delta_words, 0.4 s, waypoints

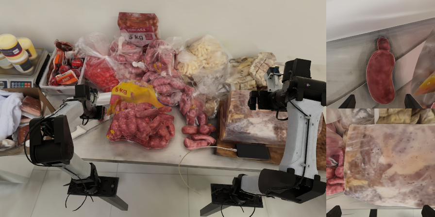R 373 608 411, 3 90 44, 100 0 -7, 95. L -337 856 516, 2 92 39, 100 0 -4, 59. Camera 914, 0 84 54, 100 0 0

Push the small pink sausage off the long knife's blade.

L down 37 away 20 tipaway 1 close 1
